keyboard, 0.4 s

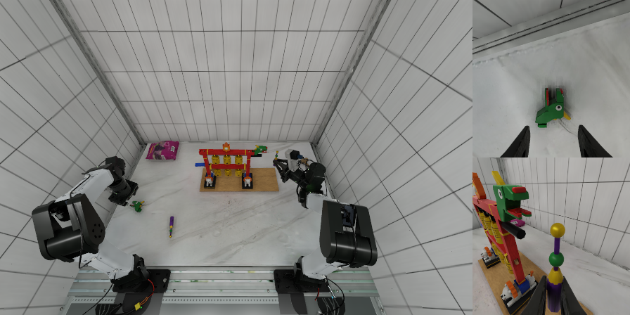R 181 598 474, -66 6 75, 75 2 66, 14. L -506 719 351, -20 98 6, 27 0 96, 51. Camera 794, -1 77 64, 100 1 0

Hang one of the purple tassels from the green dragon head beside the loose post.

R> a12 r1 w5 q1 x14
